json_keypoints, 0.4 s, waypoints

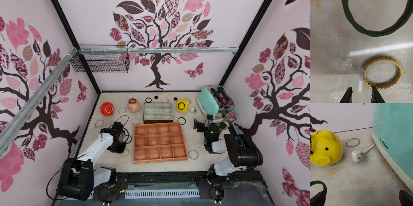R 366 -309 82, 96 2 -29, -2 -99 -12, 95. L 164 275 39, -1 0 -100, -17 -98 0, 26. Camera -123 47 883, 64 -1 -77, -1 -100 0
{"right": {"points": [250.8, -311.0, 116.8, 366.6, -251.8, 88.8, 364.5, -366.1, 74.8]}, "left": {"points": [165.6, 274.5, 159.3, 160.2, 252.2, 39.3, 168.2, 297.4, 39.3]}}

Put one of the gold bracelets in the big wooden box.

{"left": {"points": [166.1, 252.9, 162.4, 166.1, 224.7, 43.6, 167.5, 269.7, 41.5]}}
